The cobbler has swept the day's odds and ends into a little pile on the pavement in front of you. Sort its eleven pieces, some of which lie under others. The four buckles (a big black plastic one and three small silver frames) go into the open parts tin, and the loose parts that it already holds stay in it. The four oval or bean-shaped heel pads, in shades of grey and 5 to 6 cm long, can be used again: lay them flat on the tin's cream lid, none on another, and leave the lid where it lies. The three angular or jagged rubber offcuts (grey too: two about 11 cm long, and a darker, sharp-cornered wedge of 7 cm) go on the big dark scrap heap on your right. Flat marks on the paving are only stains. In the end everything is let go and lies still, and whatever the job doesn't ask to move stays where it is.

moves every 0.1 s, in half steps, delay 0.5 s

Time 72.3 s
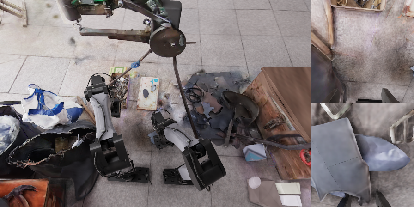C562 R521742309500600499596500530034 L456705333500600508600499505059

hold
R502502500500502498466
R502502500500502498466
R500502498498502500483
R498502498498502502483
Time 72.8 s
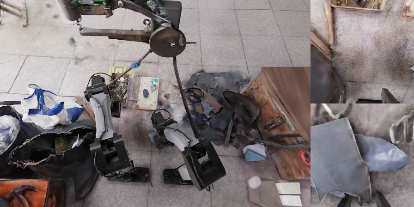C562 R521742309500600499596500529034 L456705333500600508600499505059

R498502498498500502483
R498492498
R498482498
R498460498
R496438500
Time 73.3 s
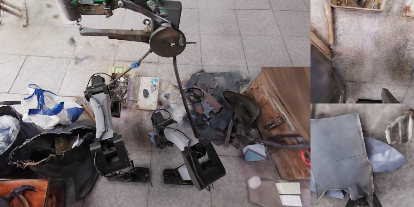C562 R522742309502600499596499528018 L456705333500600508600499505059

R496410500
R498394498
R502406490
R507426480494500498490
R509452476492500498490
R509468478494500498490
R503474484
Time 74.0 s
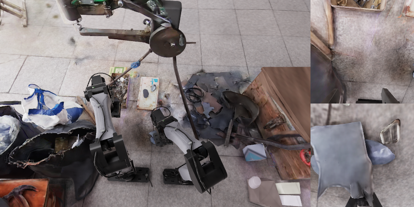C562 R521733312500600502596499528018 L456705333500600508600499505059

R502474490
R500474494
R498476496
R498478498
R498488496
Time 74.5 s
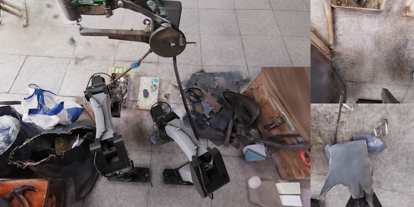C562 R522727310502600499596498528018 L456705333500600508600499505059

R498496496
hold
hold
hold
hold
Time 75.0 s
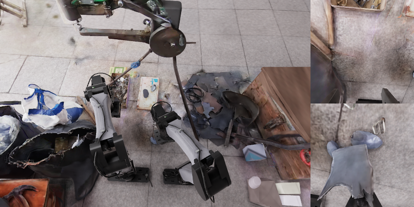C562 R522724310501600500596499527018 L456705333500600508600499505059

R498488506
R499478512502500504490
R503458530506500506490
R510446544508500508490
R510456536506498506490
R521456529506496506490 L506502502500496500500
R533454520506496506490 L514504501498492500500
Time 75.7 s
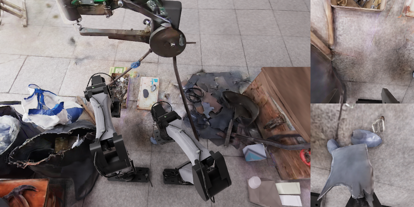C562 R522723310501600500596499527018 L456705333500600508600499505059

R545442524508498506490 L520506501498488500500
R529454517508496506490 L518506499498490500500
R536456502506496506490 L526512497498484500500
R548460492504498504490 L536518498498476500500
R564450489506502506490 L546520498498472500500
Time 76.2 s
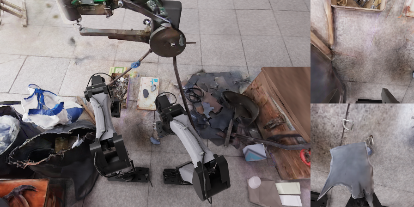C562 R524713318498600507597500523018 L456705333500600508600499506059

R544458492506498504490 L534512500500474500500
R545464484504496504490 L532512500502470502500
R551470480500498504490 L536514500502466502500
R567466477500502504490 L548520500502464502500
R547472482502498502490 L536512498504470502500
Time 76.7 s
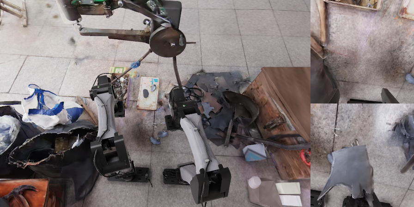C562 R534703321496599513599501517018 L462707334501600505599498513059

R547478480502496502490 L534512500504468504491
R553482475500498502490 L536512502504466504491
R571480475500504502490 L546518502504464504494
R551484484 L532514500504470502500
R551494488498498502490 L530514501502466502492
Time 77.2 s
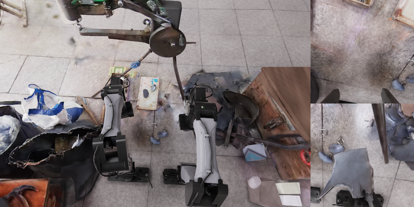C562 R547694318497599517600501508018 L471712334501600504596498528059

R558502491496500504490 L532516502502464502492
R578506492494506504490 L542522502502464502495
R558508499 L530520499500470502500
R555518511496500502490 L528522499498468504500
R557530521494502502490 L530524501498466504500
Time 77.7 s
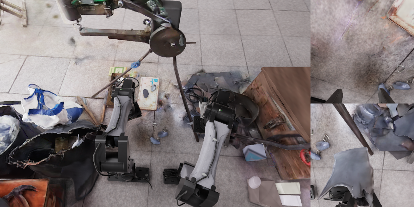C562 R560690313500599517600500500018 L479715334501600504590498543049

R575538528492510500490 L538530500496464502500
R563532527496506498490 L526526499496470502500
R562538541498506494490 L524524499496468502500
R560544551498506492490 L528524499496466502500
R567558559494510492490 L536528496496464502500
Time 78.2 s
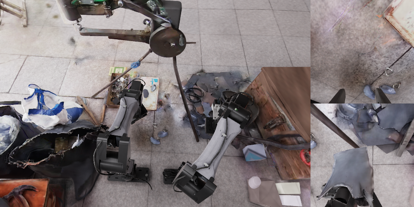C562 R572691311500599512600501491018 L487717335501600506582496558043

R556550551496510492490 L526524497496470504500
R549552556498510490490 L524524497496470504500
R543554562498510490490 L524524497496468504500
R539566572496510492490 L530524499494464502500
R535556558496508492490 L522520499496470504500
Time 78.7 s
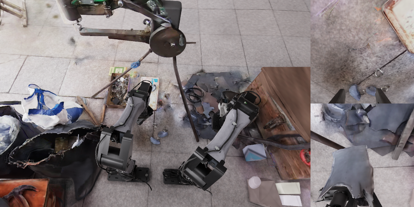C562 R580698315496600506599505485018 L494721335501600505571496571043

R530562551498508492490 L522520499496468502500
R526568547500508492490 L528518503498466502500
R522580547498506494490 L532520502496466502500
R516570533496504496490 L524514503498474502500
R508568508496502496490 L522514505498474502500
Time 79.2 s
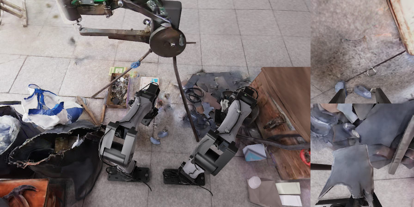C562 R587709324496600501598504479018 L500724335501600503558497582043

R504562490 L522512507500474500500
R501562482 L522516507498474502500
R505550486 L522514507500476500500
R510538492502500492490 L520512507500480500500
R510528496504500492490 L516506505500486500500
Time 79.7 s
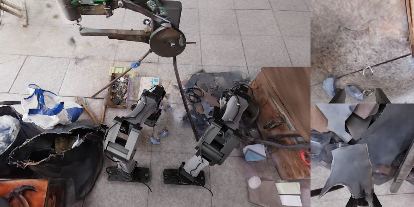C562 R589718332498600500597502476018 L505728335500600500543500590043

R508526496504500494490 L512510503498490500500
R508524494504500494490 L510512502498492500500
R508524494504500494490 L510514502498494500500
R508524490502500494490 L510516500498494500500
R510520492502500494490 L508516498
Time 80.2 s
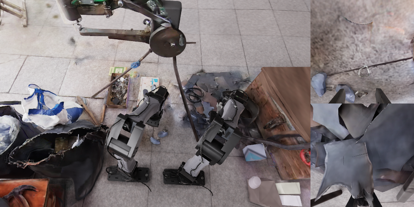C562 R588726329497600497597502476018 L508731335500600500531500595043

R510516496504500494490 L506514494
R510512498504498494490 L504512492
R510508498504498496520 L501510488494498502500
R510506496502498496520 L501510488494500502500
R510506496502500496517 L501510488494500502500
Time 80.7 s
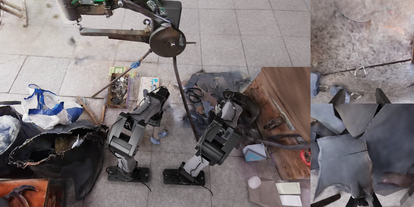C562 R587730328497600497597502476018 L509732337500600501527499596043

R508506496 L501510488494500502500
R504506494 L500506490
R504506494 L498504492
R504504494 L498502492
R504504496 L498502492
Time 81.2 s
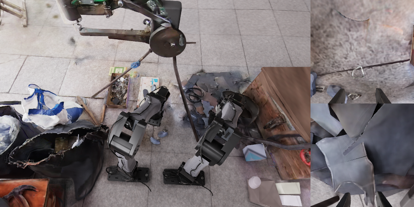C562 R588730328498600498597501475036 L510733337501600502526498597043

R504502496 L498502494
R502502498 L498500494
L498500496
L498500496
L498500496
